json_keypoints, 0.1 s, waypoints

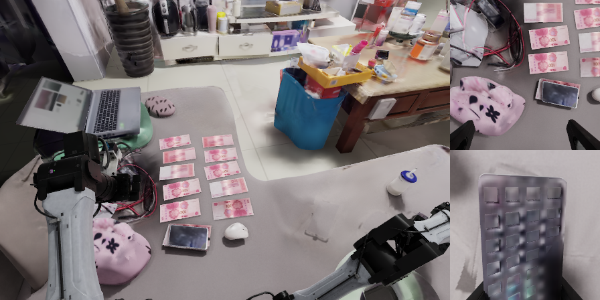R 199 -681 58, 31 -25 -92, -76 -64 -8, 57. L 273 229 300, 45 1 -89, 4 -100 1, 95. Camera -103 -42 831, 70 -2 -72, -6 -100 -2
{"right": {"points": [162.2, -650.2, 168.4, 228.5, -656.1, 61.5, 170.1, -705.2, 55.4]}, "left": {"points": [219.0, 228.0, 406.5, 275.5, 171.4, 300.2, 271.3, 285.9, 298.8]}}

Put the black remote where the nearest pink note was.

{"right": {"points": [191.9, -625.2, 199.1, 249.7, -646.9, 91.1, 191.2, -676.7, 85.8]}, "left": {"points": [218.9, 228.0, 406.6, 275.5, 171.4, 300.4, 271.3, 285.9, 299.0]}}
